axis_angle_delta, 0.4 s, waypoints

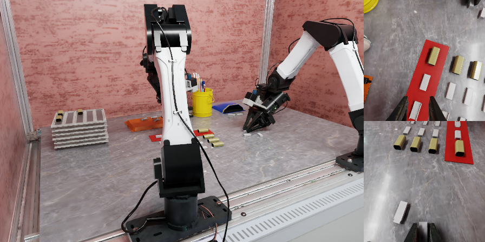R 346 -148 14, -1 81 -58, 100 2 0, 17. L 429 85 76, 10 -57 -81, -99 -16 -2, 29. Camera -370 485 360, 85 -42 -32, -44 -90 0

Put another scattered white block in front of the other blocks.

right position: 0.0 0.0 -0.2; rotation: 0.00 0.05 -1.00 0.5; gripper: 0.3
left position: 6.0 2.2 0.8; rotation: -0.61 -0.05 0.79 10.2; gripper: 3.0
